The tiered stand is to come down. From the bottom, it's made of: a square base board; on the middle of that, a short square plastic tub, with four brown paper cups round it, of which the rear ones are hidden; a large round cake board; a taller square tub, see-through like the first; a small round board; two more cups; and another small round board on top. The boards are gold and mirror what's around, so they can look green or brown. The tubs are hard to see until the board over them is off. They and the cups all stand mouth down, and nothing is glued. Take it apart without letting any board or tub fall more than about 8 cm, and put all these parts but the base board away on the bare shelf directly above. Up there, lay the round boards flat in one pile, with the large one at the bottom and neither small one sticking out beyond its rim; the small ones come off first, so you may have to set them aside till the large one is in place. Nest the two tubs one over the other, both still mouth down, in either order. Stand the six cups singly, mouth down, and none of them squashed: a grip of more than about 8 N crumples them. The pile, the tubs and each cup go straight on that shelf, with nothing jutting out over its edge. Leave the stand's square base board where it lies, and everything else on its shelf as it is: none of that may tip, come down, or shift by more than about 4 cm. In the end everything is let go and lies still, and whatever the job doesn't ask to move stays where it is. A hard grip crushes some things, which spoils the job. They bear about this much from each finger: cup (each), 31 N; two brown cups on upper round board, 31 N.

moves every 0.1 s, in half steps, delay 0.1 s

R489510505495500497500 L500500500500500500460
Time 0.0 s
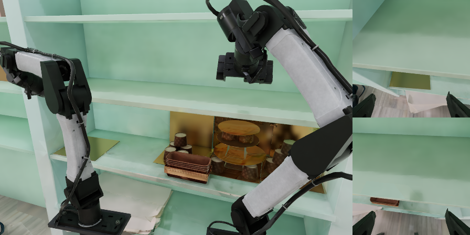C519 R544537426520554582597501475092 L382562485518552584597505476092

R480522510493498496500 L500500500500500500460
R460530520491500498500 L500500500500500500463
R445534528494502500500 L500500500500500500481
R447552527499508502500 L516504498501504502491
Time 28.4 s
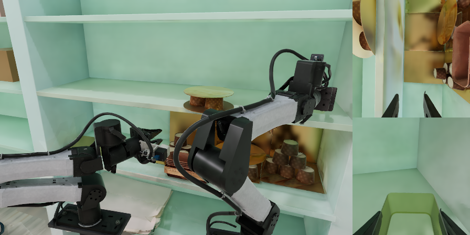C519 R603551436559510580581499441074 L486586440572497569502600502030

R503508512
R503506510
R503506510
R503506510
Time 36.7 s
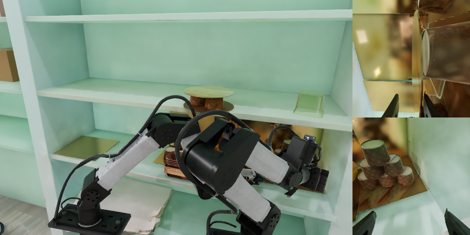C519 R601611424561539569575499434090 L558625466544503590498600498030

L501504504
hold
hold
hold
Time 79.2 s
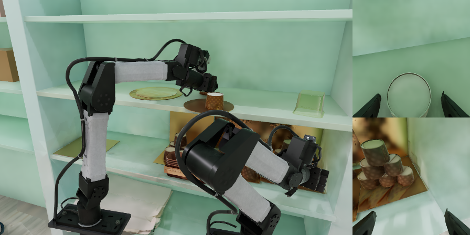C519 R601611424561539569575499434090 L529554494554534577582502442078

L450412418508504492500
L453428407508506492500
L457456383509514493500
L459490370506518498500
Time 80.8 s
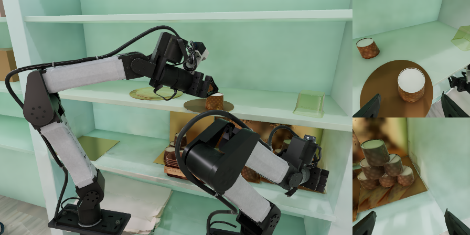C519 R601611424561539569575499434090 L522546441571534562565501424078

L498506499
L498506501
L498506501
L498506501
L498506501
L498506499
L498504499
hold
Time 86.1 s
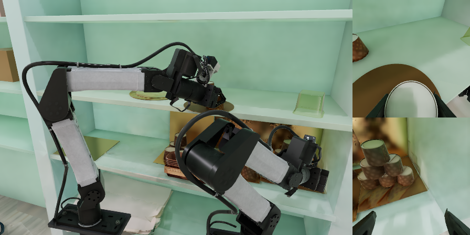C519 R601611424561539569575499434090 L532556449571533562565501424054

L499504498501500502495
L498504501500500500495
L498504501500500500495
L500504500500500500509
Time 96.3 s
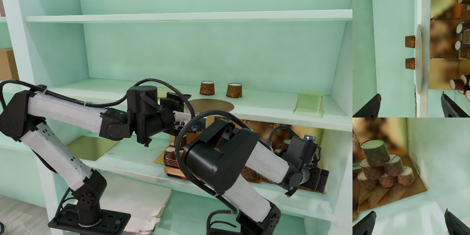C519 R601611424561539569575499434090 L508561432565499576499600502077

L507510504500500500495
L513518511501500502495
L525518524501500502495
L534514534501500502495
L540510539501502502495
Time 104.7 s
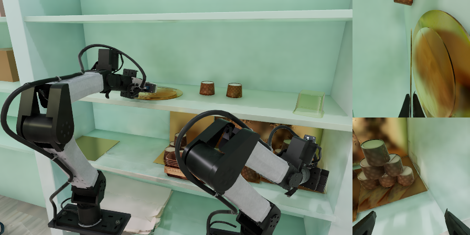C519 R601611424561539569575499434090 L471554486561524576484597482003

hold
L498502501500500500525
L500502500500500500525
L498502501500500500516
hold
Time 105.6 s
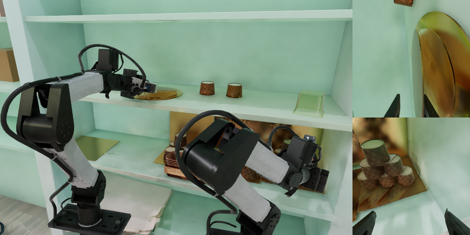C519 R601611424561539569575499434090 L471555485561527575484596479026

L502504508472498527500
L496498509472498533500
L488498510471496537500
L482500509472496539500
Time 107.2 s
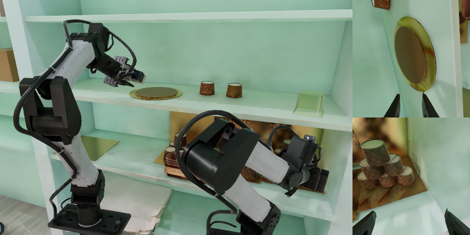C519 R601611424561539569575499434090 L461548472552554566464584460026

L496518501
L496518501
L496516501
L498510501
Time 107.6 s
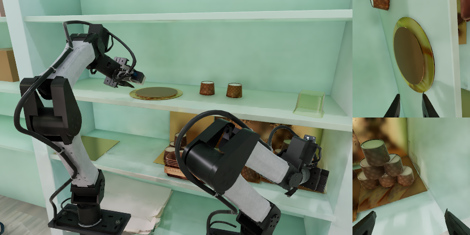C519 R601611424561539569575499434090 L461550472552555565464584458026

L498506501
L498506501
hold
hold
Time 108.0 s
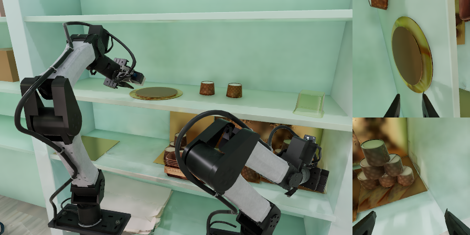C519 R601611424561539569575499434090 L461550473552556565464583458026

hold
hold
R488508510498494501495
R476518519497486503495
R456526537497474505495
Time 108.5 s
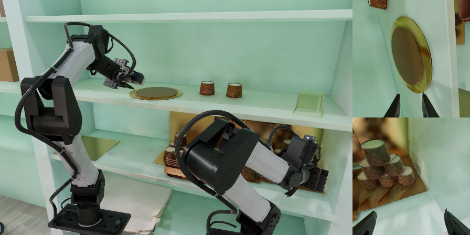C519 R601612425560539570576499435086 L461550473552556565464583457026

R441534550495464505495
R415546567495448505495
R399554578493438506495
R390552589497432505500
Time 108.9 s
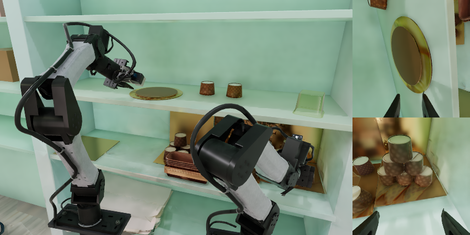C519 R591616436542540581589499455080 L460550473552556564464583457026

R389546592501430502500
R397542577501436502500
R407540561501444502500
R434528539501460502500
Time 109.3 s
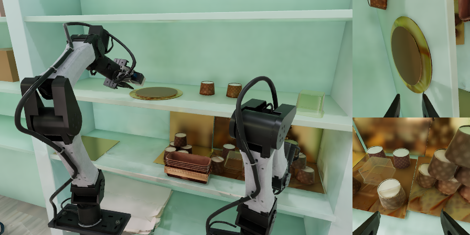C519 R576623450512541591599500487079 L460550473552556564464583457026

R455520523501472502500
R477504515502484499500
R484496511502490499500
R490492509504492499500
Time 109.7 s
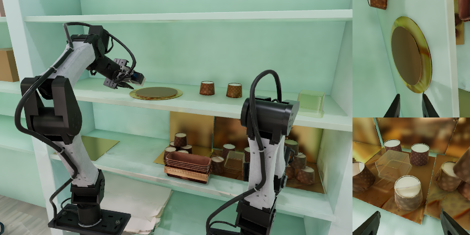C519 R571627451503542591600501496079 L460550473552556564464583457026

R493492510504494499500
R494492508502494499500
R494494508
R496494507
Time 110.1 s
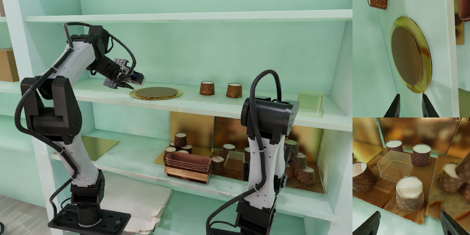C519 R571626452502541591600501497079 L460550473552556564464583457026

R497494505
hold
hold
hold
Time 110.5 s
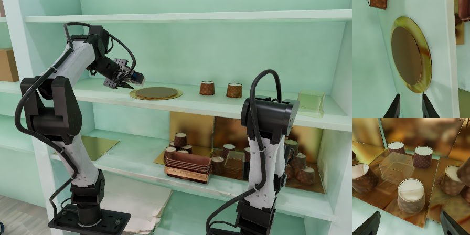C519 R570626452501541591600501499079 L460550473552556564464583457026

hold
R501502512504500499500
R501504525505500496500
R501520539506502498500
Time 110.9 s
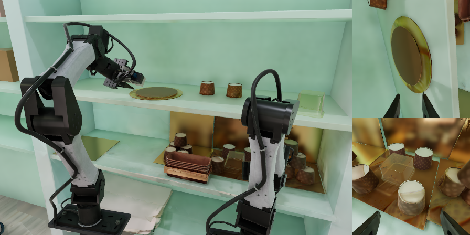C519 R570625454500538592600499501079 L460550473552556564464583457026

R504532545504504501500
R508540550504508505500
R508540550502510508500
R510534535500510508500
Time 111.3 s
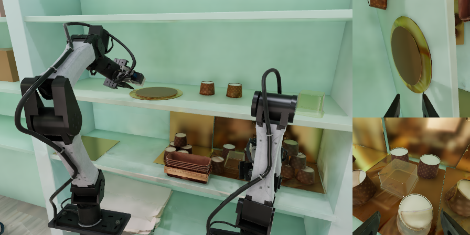C519 R568629464497533594600497504079 L460550473552556564464583457026

R511528518498510509500
R512516505498510507500
R509510502497508505500
R508506498499508504500
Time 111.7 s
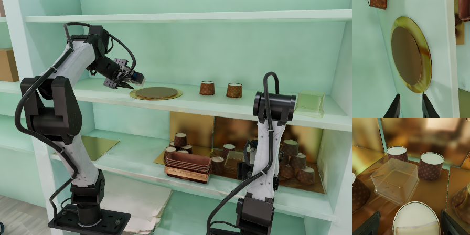C519 R569632467498533594600499503079 L460550473552556564464583457026

R508506498499508502500
R507508496497508505500
R507508496497508503500
R507508496497506503500
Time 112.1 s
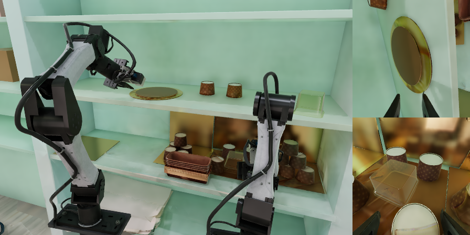C519 R569632467499533594600500501079 L460550473552556564464583457026

R505508495
R501506496
R501504496
R499502496
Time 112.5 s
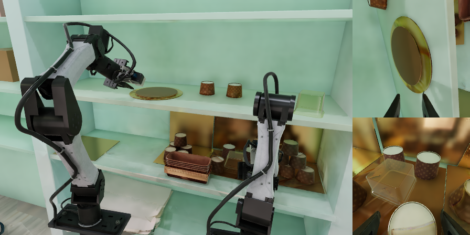C519 R570632467501534594600500499079 L460550473552556564464583457026

R499502496
R499502496
R499502496
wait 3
R499502498500500500495
R499500498500500500495
R500500500500500500495
R500498500500500500495
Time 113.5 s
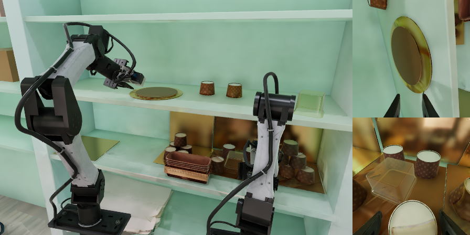C519 R570633466501534594600501499073 L460550473552556564464583457026

R500498500500500500495
R500498500500500500495
R500498500502500499495
R500498500502500499495
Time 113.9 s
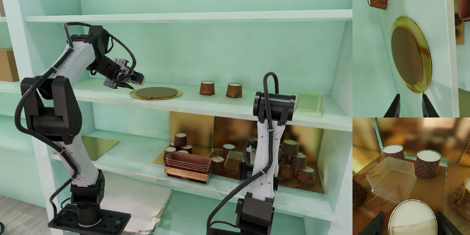C519 R570633466501535594600501499065 L460550473552556564464583457026

R500498500502500499495
R501498502502500499495
R501498502500500500495
R500500500500500500495
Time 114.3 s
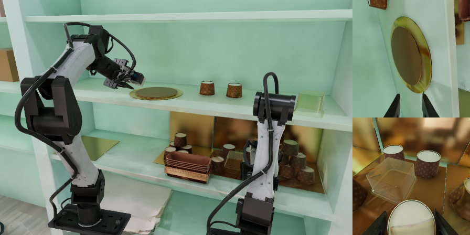C519 R570632466501534594600500499058 L460550473552556564464583457026

R500500500500500500495
R500500500500500500495
R500500500500500500495
R500500500500500500495
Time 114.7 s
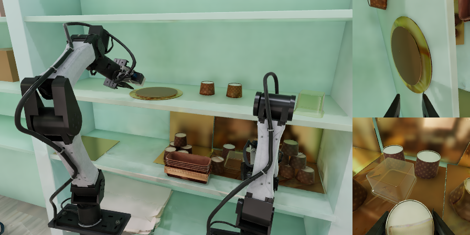C519 R570632466501534594600500499053 L460550473552556564464583457026

R500500500500500500495
R500500500500500500495
R500500500500500500495
R500500500500500500509
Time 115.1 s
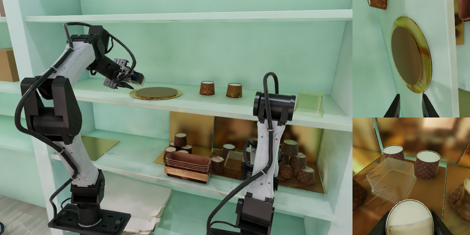C519 R570632466501534594600500499050 L460550473552556564464583457026

hold
hold
R505476503506500498500
R509452504509500495500
R505438496508500498500
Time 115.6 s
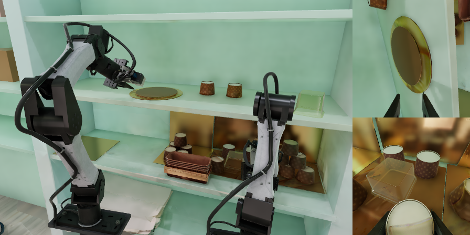C519 R570631466501534594600500499050 L460550473552556564464583457026

R503432487504500499500
R500450484500500500500
R497464488500498500500
R496484495
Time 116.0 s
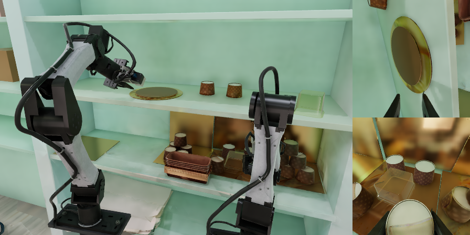C519 R570623464501534594600501498050 L460550473552556564464583457026

R499490498
R499492498
R500492500
R500492500
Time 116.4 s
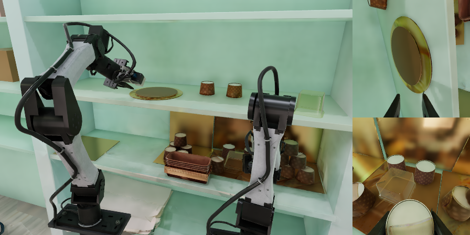C519 R570623464501535594600501499050 L460550473552556564464583457026

R500492500
R500492500
R500494500
hold
hold
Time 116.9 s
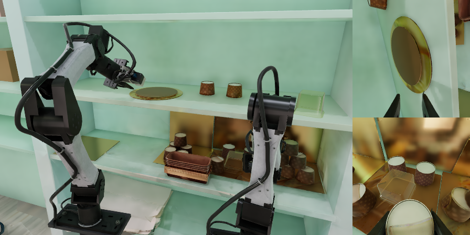C519 R569622464500534594600501499050 L460550473552556564464583457026

hold
R489502491498500499500
R478502479494500500500
R458498462489502499500
R445490453489504499500
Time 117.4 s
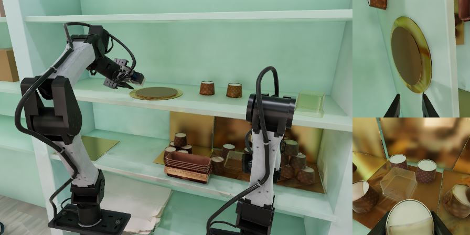C519 R566622460499538592600503500050 L460550473552556564464583457026

R435482447491504496500
R439480444489508497500
R442470450491510498500
R449458458497514497500
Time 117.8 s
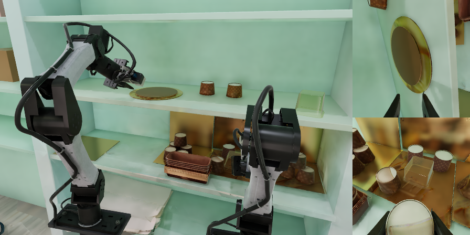C519 R553619450496546589600501504050 L460550473552556564464583457026

R452460455496516499500
R454464453494518500500
R456448454496520501500
R455428459501524502500
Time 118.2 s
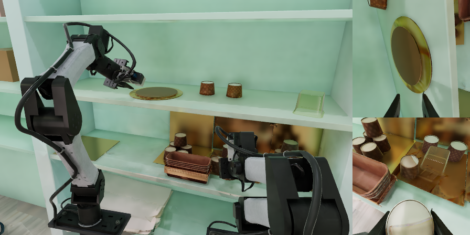C519 R540618439495554584600499506050 L460550473552556564464583457026

R461414463505528503500
R468406467505530503500
R477380471512534505500
R476356475516536506500
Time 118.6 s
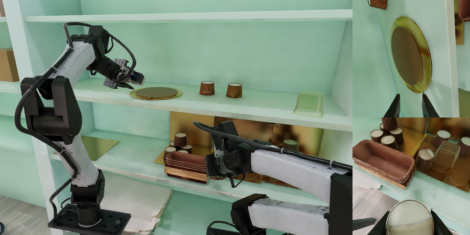C519 R529608429497561579600496507050 L460550473552556564464583457026

R485330490526536509500
R494316502532536512500
R510308512537536513500
R516308518537532513500
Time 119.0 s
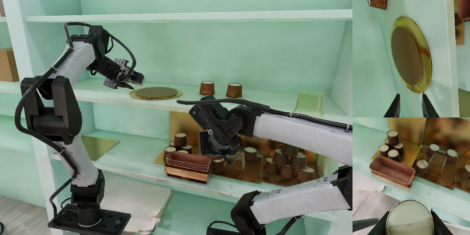C519 R526583425504556582600495498050 L460550473552556564464583457026

R521318529535528513500
R522328533532520510500
R540358545526516503500
R556382553521514494500
